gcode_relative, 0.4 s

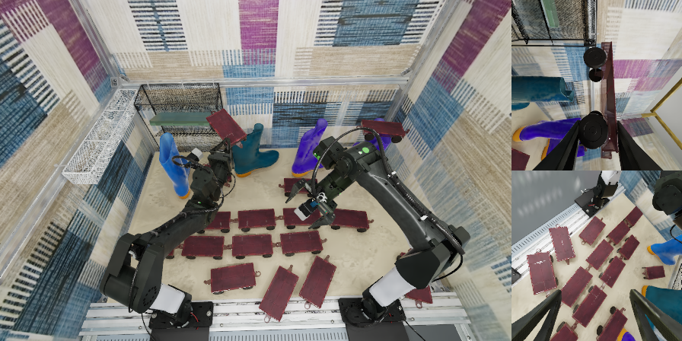R 209 -71 285, -20 60 -77, 72 63 30, 92. L 443 148 333, 95 -25 18, -18 3 98, 45. Camera -114 57 879, 63 0 -78, -2 -100 -2

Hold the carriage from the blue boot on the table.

T1 G91 G1 X0.0 Y0.0 Z0.0 A0.0 B0.0 C0.0 S92.5
T2 G91 G1 X-53.2 Y-60.8 Z-68.6 A4.7 B3.7 C-22.5 S27.4
